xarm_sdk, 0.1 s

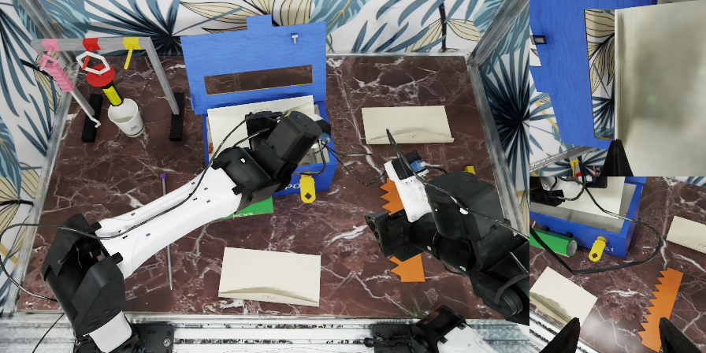R 198 -192 269, 56 31 -77, 42 -91 -6, 74. L 406 16 229, 88 10 -46, -45 -8 -89, 1. Camera 3 1 867, 40 2 -92, 0 -100 -2
right.set_servo_cartesian([198.0, -192.1, 268.7, -175.8, -39.8, 21.9])
right.set_gripper_position(659)
left.set_servo_cartesian([406.0, 16.2, 229.3, -117.2, -1.6, -82.9])
left.set_gripper_position(9)

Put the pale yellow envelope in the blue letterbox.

right.set_servo_cartesian([198.1, -192.1, 268.7, -175.8, -39.8, 21.9])
left.set_servo_cartesian([404.2, 14.0, 163.5, -124.8, 0.8, -84.2])
left.set_gripper_position(0)
